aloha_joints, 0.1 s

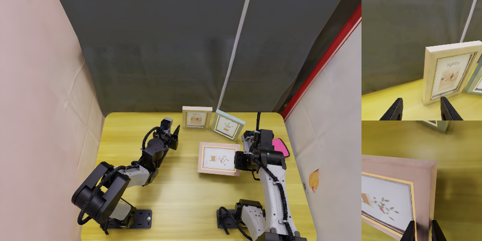R joints -8 56 44 -61 -13 -2, 198 -220 115, 32 18 -93, -4 -98 -20, 20. L joints -32 85 20 56 -10 -4, 346 45 144, 91 -38 -15, -37 -93 5, 44. Camera -108 13 966, 51 0 -86, 0 -100 0
[-0.564, 1.483, 0.348, 0.981, -0.171, -0.074, 0.47, -0.143, 0.974, 0.776, -1.070, -0.230, -0.035, 0.21]

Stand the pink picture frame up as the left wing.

[-0.462, 1.313, 0.454, 0.513, -0.092, -0.074, 0.47, -0.032, 0.919, 0.832, -0.993, -0.185, -0.140, 0.00]
